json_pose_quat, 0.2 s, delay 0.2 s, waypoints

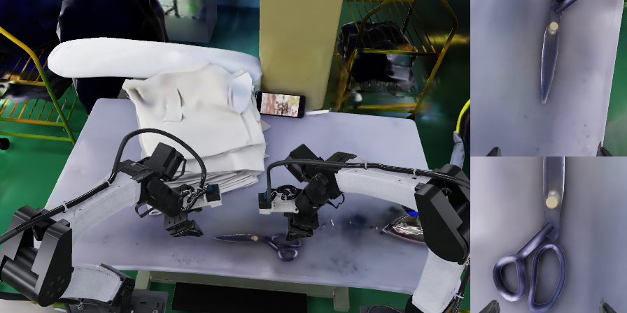R 222 -52 76, -4 35 -94, 100 6 -2, 66. L 198 173 112, 9 -53 -84, -99 -17 0, 64. Camera -297 34 948, 65 6 -76, 8 -100 -1
{"right": {"position": [0.222, -0.052, 0.076], "rotation": [0.137, -0.675, -0.716, -0.115], "gripper": 0.066}, "left": {"position": [0.198, 0.173, 0.112], "rotation": [0.179, 0.735, -0.618, 0.214], "gripper": 0.064}}

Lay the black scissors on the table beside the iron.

{"right": {"position": [0.223, -0.026, 0.073], "rotation": [0.139, -0.684, -0.706, -0.122]}, "left": {"position": [0.202, 0.199, 0.144], "rotation": [0.170, 0.742, -0.607, 0.228], "gripper": 0.073}}
